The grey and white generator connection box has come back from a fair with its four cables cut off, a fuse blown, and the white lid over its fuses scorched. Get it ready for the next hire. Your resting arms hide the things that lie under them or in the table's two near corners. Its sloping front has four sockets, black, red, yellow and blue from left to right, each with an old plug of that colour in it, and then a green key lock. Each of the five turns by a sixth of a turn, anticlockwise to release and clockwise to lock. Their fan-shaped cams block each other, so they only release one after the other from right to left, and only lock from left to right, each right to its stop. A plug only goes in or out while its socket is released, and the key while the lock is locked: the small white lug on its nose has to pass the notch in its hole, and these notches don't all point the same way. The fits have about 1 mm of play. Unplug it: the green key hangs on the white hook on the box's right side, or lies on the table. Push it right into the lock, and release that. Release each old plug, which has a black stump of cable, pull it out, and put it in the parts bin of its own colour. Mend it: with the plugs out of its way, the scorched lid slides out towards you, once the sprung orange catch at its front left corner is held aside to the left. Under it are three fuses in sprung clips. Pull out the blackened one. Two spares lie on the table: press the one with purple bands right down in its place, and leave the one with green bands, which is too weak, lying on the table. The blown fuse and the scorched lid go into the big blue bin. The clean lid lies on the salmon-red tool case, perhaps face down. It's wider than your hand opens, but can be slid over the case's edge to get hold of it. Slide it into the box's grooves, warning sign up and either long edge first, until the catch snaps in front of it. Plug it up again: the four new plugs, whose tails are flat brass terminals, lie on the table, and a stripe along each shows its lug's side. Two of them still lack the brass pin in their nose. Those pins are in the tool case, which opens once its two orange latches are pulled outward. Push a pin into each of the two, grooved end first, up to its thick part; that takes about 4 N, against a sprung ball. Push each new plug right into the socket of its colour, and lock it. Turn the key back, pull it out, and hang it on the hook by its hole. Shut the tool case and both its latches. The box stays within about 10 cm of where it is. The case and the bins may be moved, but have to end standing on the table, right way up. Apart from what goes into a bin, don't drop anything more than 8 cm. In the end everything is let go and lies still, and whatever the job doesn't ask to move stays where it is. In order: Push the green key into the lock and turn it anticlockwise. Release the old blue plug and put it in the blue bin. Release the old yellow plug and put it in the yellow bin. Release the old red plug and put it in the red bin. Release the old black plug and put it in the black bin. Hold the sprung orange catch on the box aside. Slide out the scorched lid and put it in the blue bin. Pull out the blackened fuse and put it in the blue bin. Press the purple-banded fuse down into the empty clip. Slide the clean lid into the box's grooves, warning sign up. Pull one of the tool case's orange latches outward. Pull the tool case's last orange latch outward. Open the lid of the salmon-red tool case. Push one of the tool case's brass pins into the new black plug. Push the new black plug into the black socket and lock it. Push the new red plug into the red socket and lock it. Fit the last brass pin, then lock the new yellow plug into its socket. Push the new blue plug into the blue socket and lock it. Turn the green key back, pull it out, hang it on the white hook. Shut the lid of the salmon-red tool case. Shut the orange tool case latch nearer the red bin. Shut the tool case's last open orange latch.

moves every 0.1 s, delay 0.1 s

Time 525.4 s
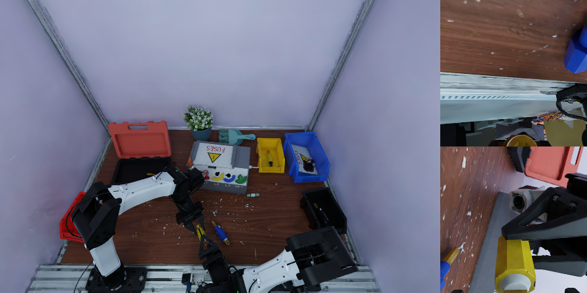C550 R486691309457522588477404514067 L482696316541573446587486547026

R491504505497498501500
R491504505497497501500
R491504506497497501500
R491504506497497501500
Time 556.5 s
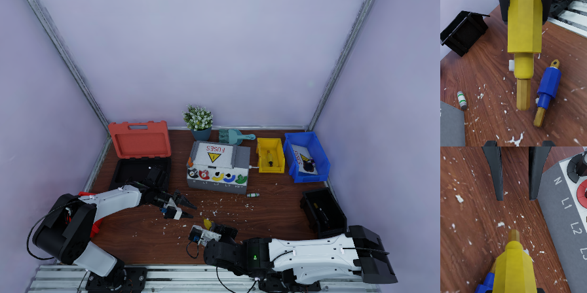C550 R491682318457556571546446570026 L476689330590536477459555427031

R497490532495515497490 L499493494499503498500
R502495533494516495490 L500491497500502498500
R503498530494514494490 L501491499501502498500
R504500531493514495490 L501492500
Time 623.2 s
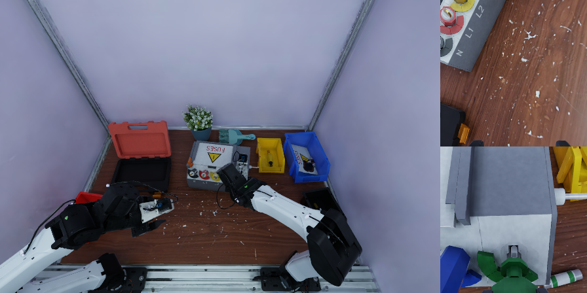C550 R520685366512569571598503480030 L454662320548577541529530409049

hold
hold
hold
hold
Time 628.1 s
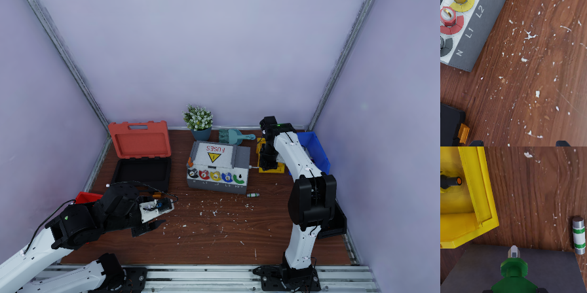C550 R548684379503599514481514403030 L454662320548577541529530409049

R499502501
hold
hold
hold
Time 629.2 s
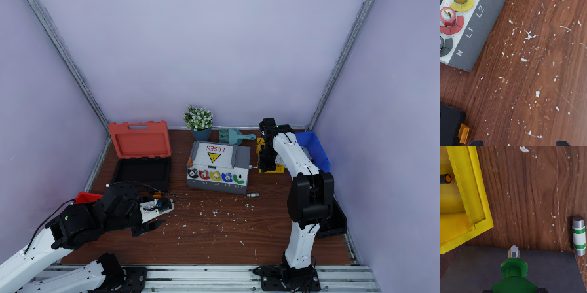C550 R546687379500599512481512402030 L454662320548577541529530409049

R492504501
R490504500
R491504500
R492502499
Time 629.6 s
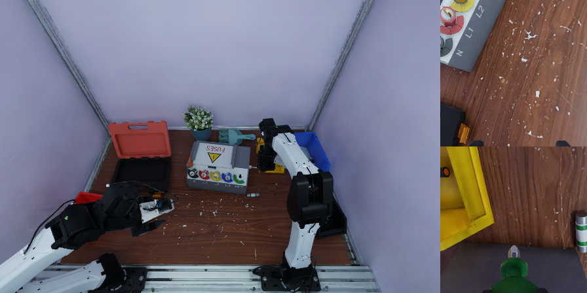C550 R545688380498599512482512402030 L454662320548577541529530409049

R495501499
R496501499
R496501499
R495501499
R493501499
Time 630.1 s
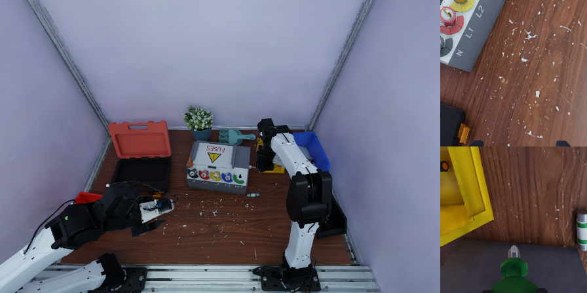C550 R544688380498599512483512402030 L454662320548577541529530409049

R493502500
R493501500
R492502501500500501490
R491501502501500502490
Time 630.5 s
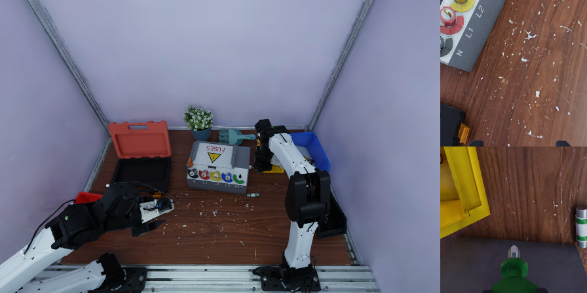C550 R542689380498599512483511402030 L454662320548577541529530409049

R493501502
R493502502501500503490
R492503501501500503490
R493503500
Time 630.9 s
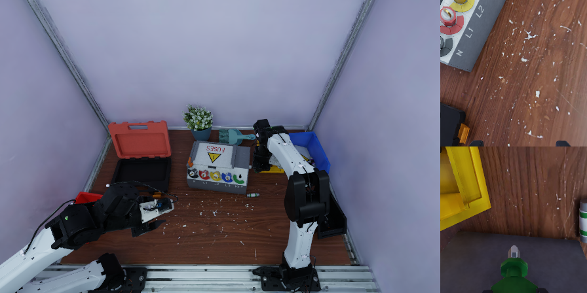C550 R540690381496599513483512402030 L454662320548577541529530409049

R492502500500500503490
R491501501501500505490
R492500501501500504490
R490501501501500505490
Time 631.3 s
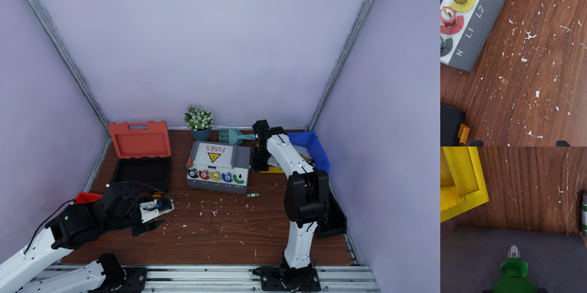C550 R538690381493599513483512402030 L454662320548577541529530409049

R490500501501499505490
R491500500501499505490
R493502500500500504490
R495505500
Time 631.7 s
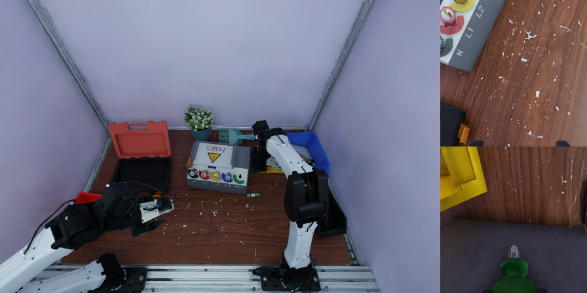C550 R536691381489598513483511402030 L454662320548577541529530409049

R497506500
R498508500
R500500500
hold
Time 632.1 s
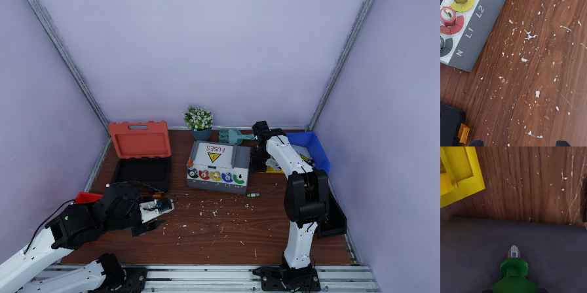C550 R535692381488598513483511402030 L454662320548577541529530409049

R500499500
hold
L501493513503499502500
R500498502 L502485526505499504500
R500498502 L503477538508499505500
R500498502 L503480529507500504500
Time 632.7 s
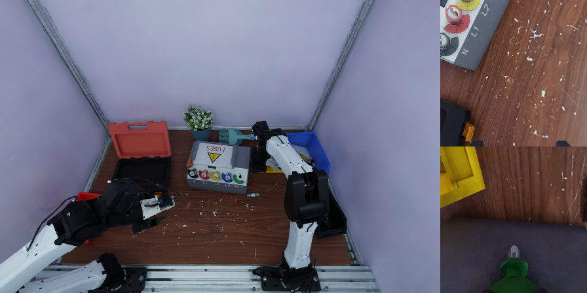C550 R535692381488598513483511402030 L454661324546578543530532410049

R499498501501500500517 L502481530508501504500
R499498501501500500517 L499481533509501505500
R500498501501500500513 L499475542510500506500
R501498501 L498477545510501507494
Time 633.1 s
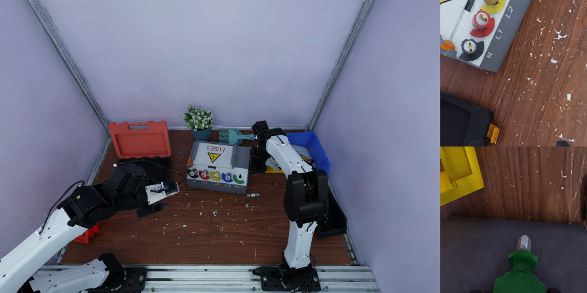C550 R535692381487598513483511402045 L455657335540579547529537412049

R500498501 L497479546510501507494
R500498501 L495481546510501507500
R503486499 L493483546509501508500
R505474496 L492484547509501508500
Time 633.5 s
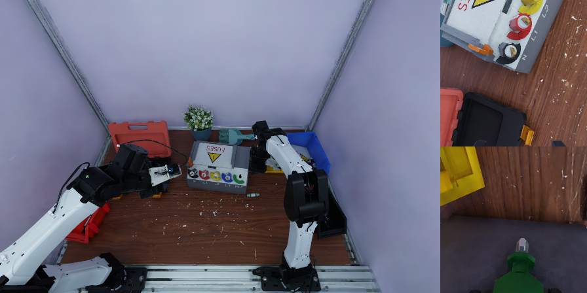C550 R535691381487598513483511402045 L454653349535578552527545415043

R507465493 L490485547509501508500
R509463483 L488487546508501508500
R511461474 L486488546508501508500
R512459468 L485488545508501509500
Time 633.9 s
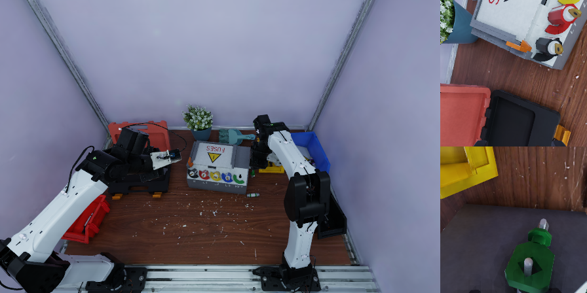C550 R535683382487598515483512402045 L451650363528577557525551418043

R512455464 L483490545507501509495
R512454462 L481492544507501509495
R512457461 L480493544506501509500
R509470470 L478495543506501509500
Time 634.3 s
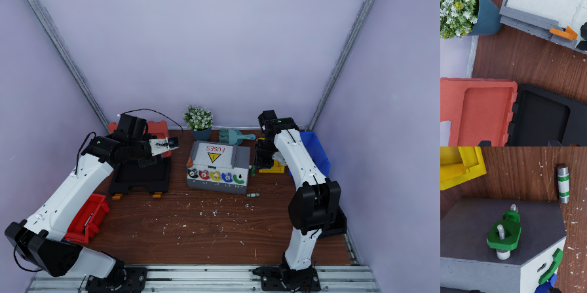C550 R538671374487598515482512402045 L445649376522576561521557421039

R507483479 L477496543506501509500
R505493486 L476497541505501509500
R504495490 L474498540505501509500
R504495492 L473499540505501509500
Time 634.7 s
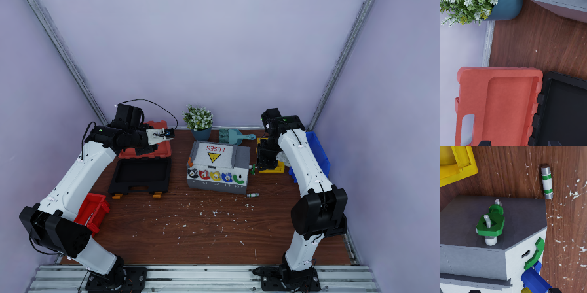C550 R539667370487598514482511402045 L438649389516576563517561423039

R504495493 L472501539504501509500
R503495494 L470502538504501509494
R502495495 L469503537503501509494
R500497497 L468504534503500509500
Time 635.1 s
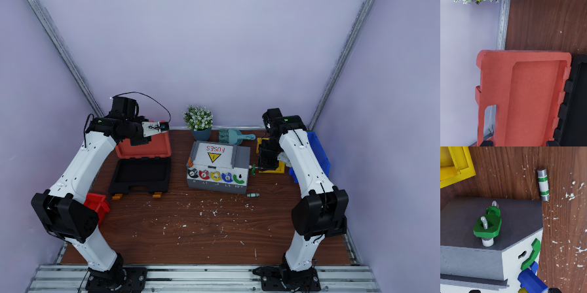C550 R539666368487598514483511402045 L429650401509575565512564424035

L467505533503501509500
L466506531502501509500
R500502501 L467506530502501509500
R500502501 L477504523502501507500
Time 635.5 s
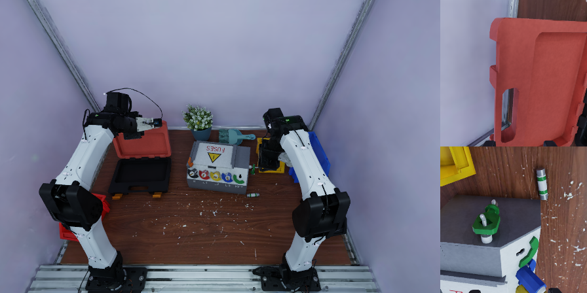C550 R540665368487598514483512402045 L418653410503575567508566425033

R500502501 L481505518502501506500
R500502501 L484504516501501505500
L482503517502500504500
L483504516502500504500
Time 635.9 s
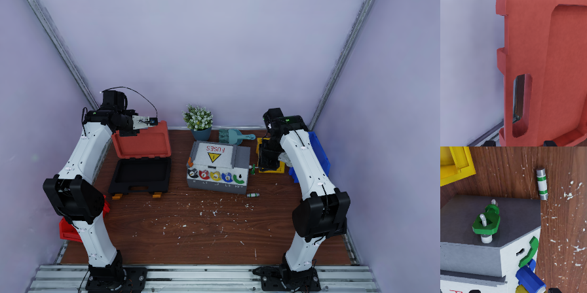C550 R539665368487598514483512402045 L412654415500574567504567426033

L486505512501500504500
L489504512501500503500
L490503512
L490503512501500503500
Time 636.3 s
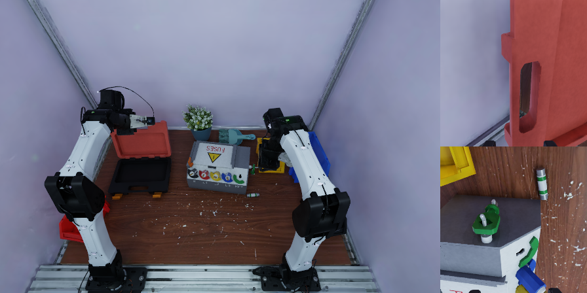C550 R539665368487598514483512402045 L408655418498574568502568426033

L490503511
L491503510
L493502508
L495502507
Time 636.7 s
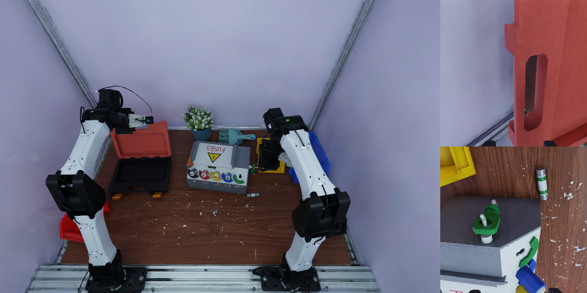C550 R540665368487598514483512402045 L405656419497573568501568427033

L498501507
L498502506
L498502506
L498502506
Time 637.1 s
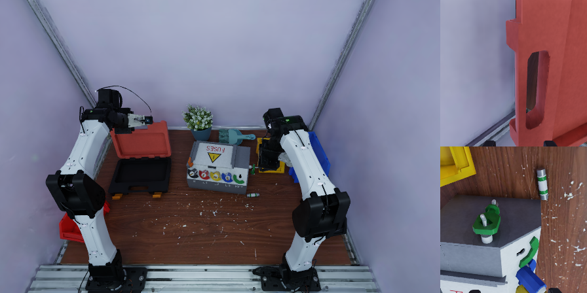C550 R540665368487598514483512402045 L405656420496573568501568427033

L498502505
L499501503
hold
hold
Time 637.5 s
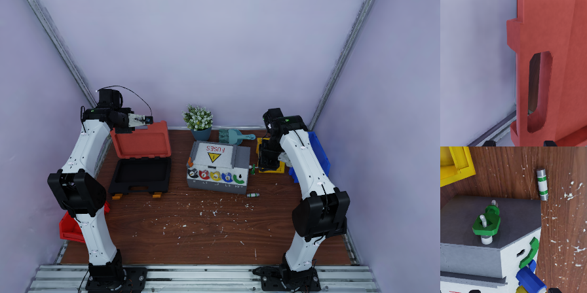C550 R540665368487598514483512402045 L405657421496573568501568427033

hold
hold
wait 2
L499510507
L498518515499499500500
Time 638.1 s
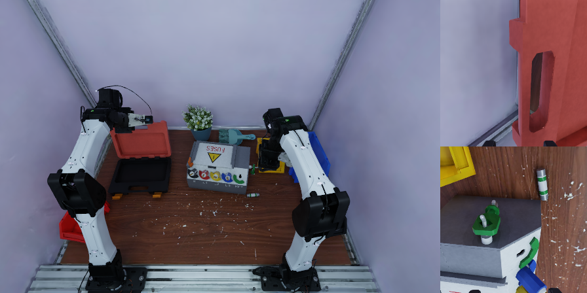C550 R540665368487598514483512402045 L405656421496573568501568427033

L497527521
L497531523
L498520515
L498506508
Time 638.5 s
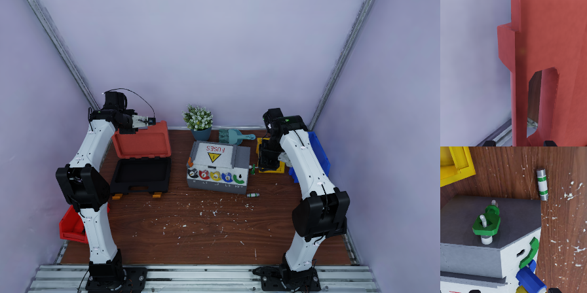C550 R540665368487598514483512402045 L404665427496575566501567425033

L498499506502499500495
L498499508503499500495
L498505510502499500495
L498512511
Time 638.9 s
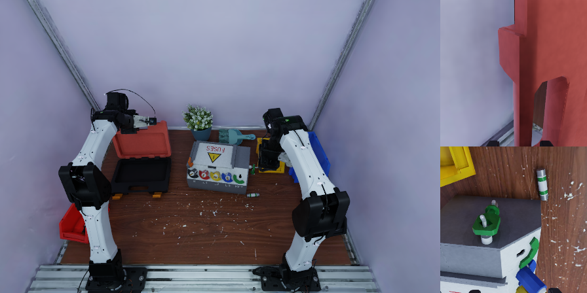C550 R540665368487598514483512402045 L404666429495573568501568427028

L499510508499499500494
L499505504500499500495
hold
L500498499
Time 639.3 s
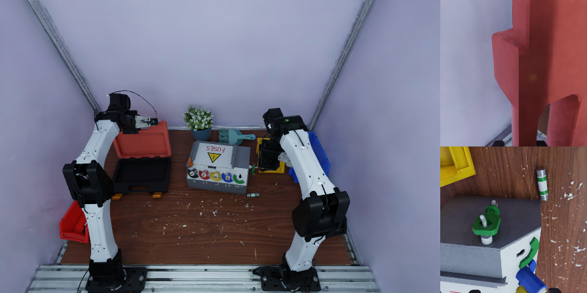C550 R540665368487598514483512402045 L404670432495574568501568426022

L500499498
L500499498
L503496483
L505493469
L505489470
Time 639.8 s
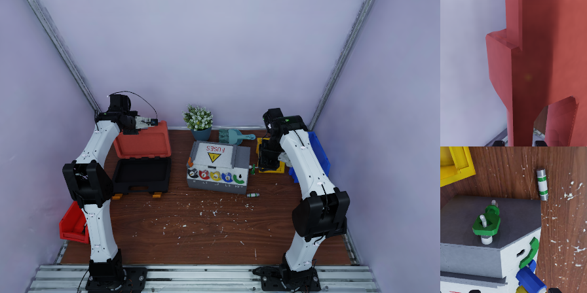C550 R540665368487598514483512402045 L404670431495573568501568427022

L506489460
L505493457
L505498462
L505502458496500499500
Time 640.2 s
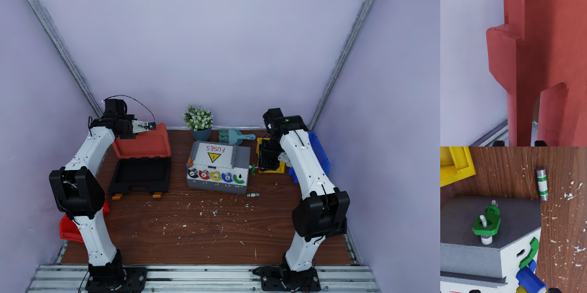C550 R540665368487598514483512402045 L404666422494571570501571429022

L505507457496500499500
L505508462496500499500
L506513457495500499500
L506517457495500499500
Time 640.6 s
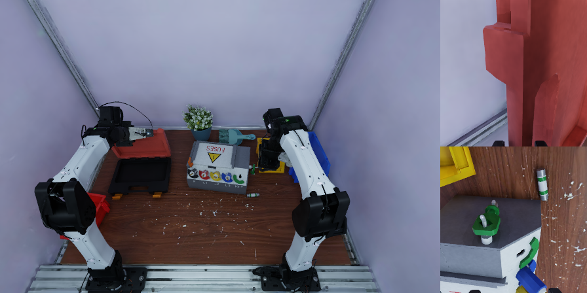C550 R540665368487598514483512402045 L404665412494570571501572430022

L505517462495500499500
L505521460494500499500
L505522460496499499500
L504515467
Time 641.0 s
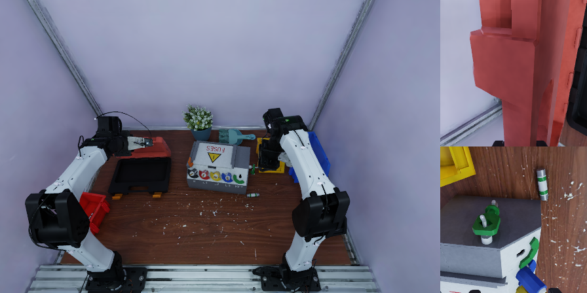C550 R540665368487598514483512402045 L404670401494572569501569428022

L504509468
L505506472504500499500
L505503477504500499500
L505506477504500499500
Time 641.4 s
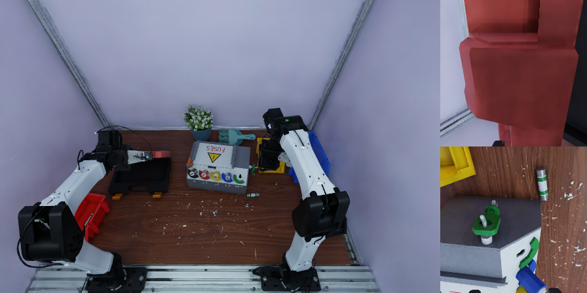C550 R540665368487598514483512402045 L405678389494575566501566425022

L505509479506500499500
L505507482506500499500
L505511481505500499500
L505512484507500500500
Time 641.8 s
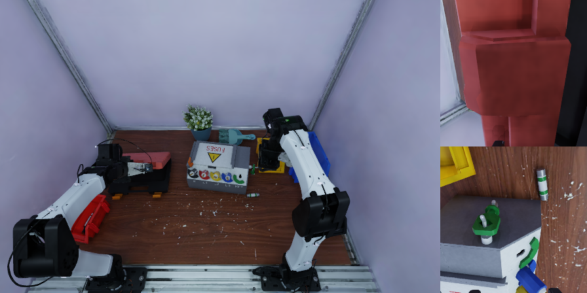C550 R540665368487598514483512402045 L405685380494576565502565424022

L505508488507500500500
L505512487506500500500
L505513491508500499500
L504508493508500499500
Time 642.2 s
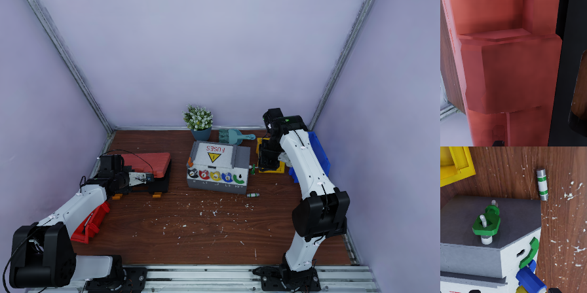C550 R540665368487598514483512402045 L405693374494576564501565424022

L504510495507500499500
L504505500509500499500
L504506500509500499500
L504505501508501500500
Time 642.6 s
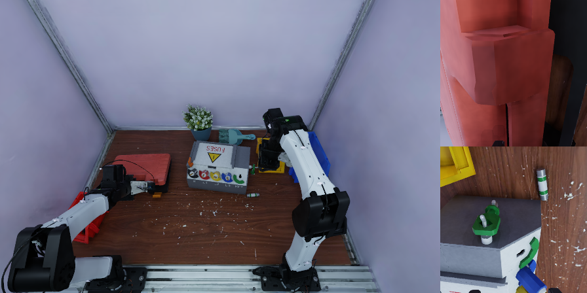C550 R540665368487598514483512402045 L405701369494576564502564423022

L504500505508501500500
L503498507509501500500
L503498507508501499500
L504497507507501499500
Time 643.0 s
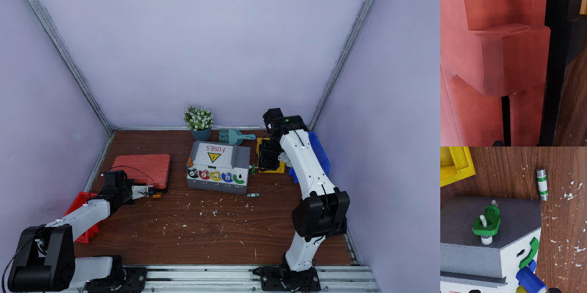C550 R540665368487598514483512402045 L406705367494575566502566425022

L504498507506501499500
L504499506505501499500
L504501506505501499500
L504500505505501499500
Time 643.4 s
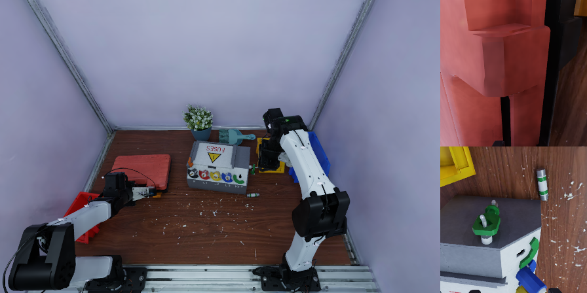C550 R540665368487598514483512402045 L406707367494574566502567425022

L504498505505501499500
L504496506505501499500
L504495506505501499500
L504494506505501499500
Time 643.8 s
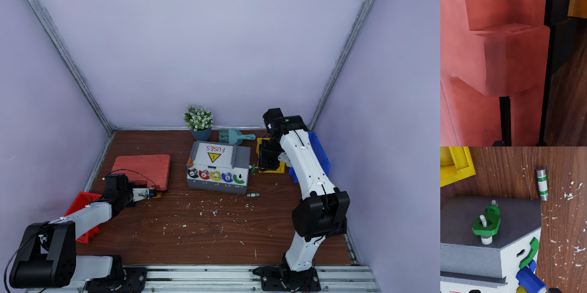C550 R540665368487598514483512402046 L406708367494574567502567426022

L504494506505501499500
L504494506505501499500
L504493506504501499500
L503493506504500499500
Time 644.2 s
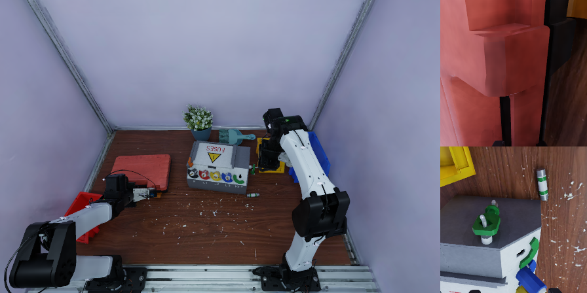C550 R540665368487598514483512402046 L406709367494573568502568427022

L502494505503500499500
L501495504
L501496503
L501497502
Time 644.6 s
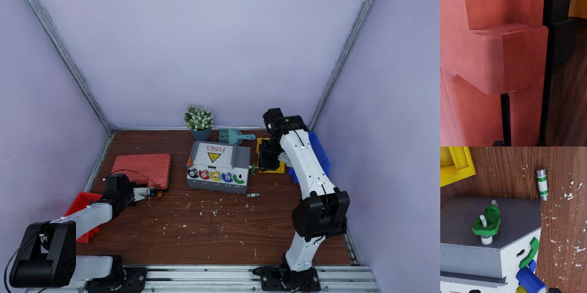C550 R540665368487598514483512402046 L406708368494572569502569428022

L500497502
L500498501
L500498501
L500498501
L500498501
L500498501
L500498501
L500498501
L500498501
L500498501
L500498501
L500498501
L500498501
L500494497
L501491493
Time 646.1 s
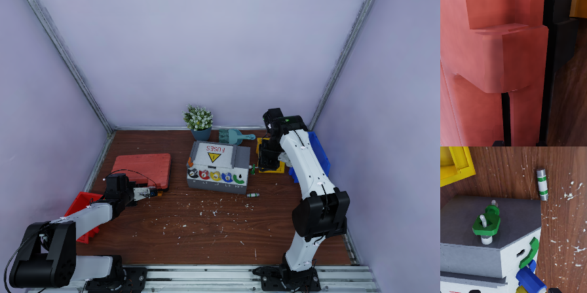C550 R540665368487598514483512402046 L406707368494572570502570428022

L501488489
L501491485
L500490473495496498500
L499489461493493495500
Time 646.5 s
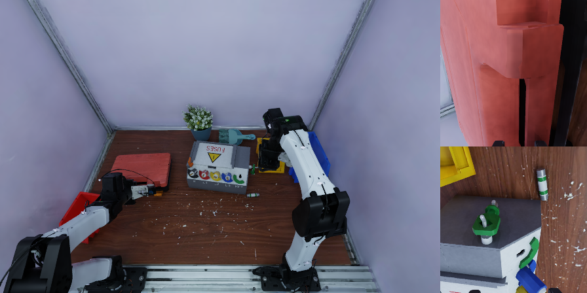C550 R540665368487598514483512402046 L407699368495566575502575434022

L495501461491487490500
L491518465488482486500
L489535471485478484500
L488540473485477483500
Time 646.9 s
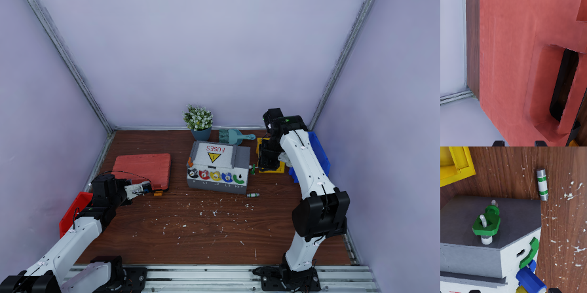C550 R540665368487598514483512402046 L407689363495561579516579441022

L486537474487475483500
L485537473488474483500
L484536473489474483494
L484536473490474483494
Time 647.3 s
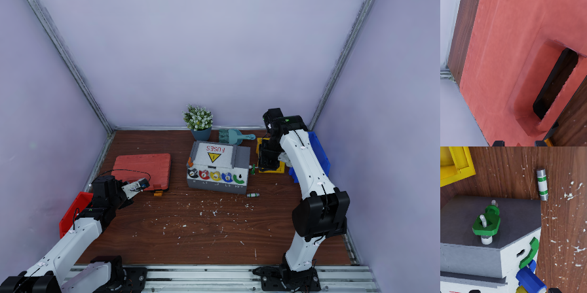C550 R540665368487598514483511402046 L405691362491563577540573445020

L484536473490474483495
L485535473491474483500
L484533474491474483500
L484533474492474483500
